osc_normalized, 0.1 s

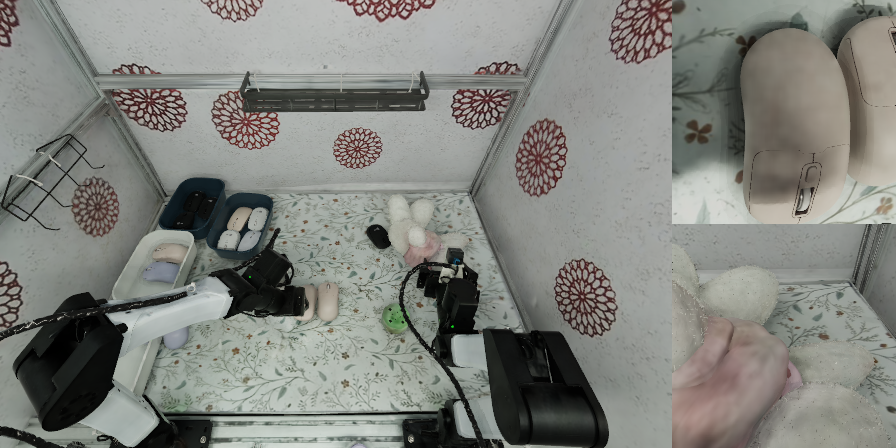R 361 -346 123, 95 -18 -24, -17 -98 7, 91. L 279 50 64, 26 -35 -90, -12 -94 33, 74. Camera -59 -62 796, 64 0 -77, -1 -100 0

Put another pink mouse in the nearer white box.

[0.000, 0.000, 0.000, 0.000, 0.000, 0.000, -1.00, 0.006, -0.014, -0.043, 0.004, 0.003, 0.000, -0.61]
